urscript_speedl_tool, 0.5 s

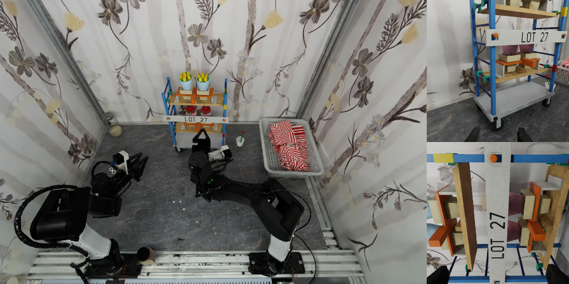R -42 627 531, 5 0 100, 0 100 0, 80. L -303 701 489, 57 -10 82, 82 -1 -57, 33. Camera 891, 0 77 63, 100 0 0

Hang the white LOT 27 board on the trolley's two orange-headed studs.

speedl(in_tool([0.001, 0.000, 0.000, 0.00, 0.00, 0.00]), a=5) # right
rq_move(40) # right
speedl(in_tool([0.000, 0.000, 0.000, 0.00, 0.00, 0.00]), a=5) # left
rq_move(167) # left
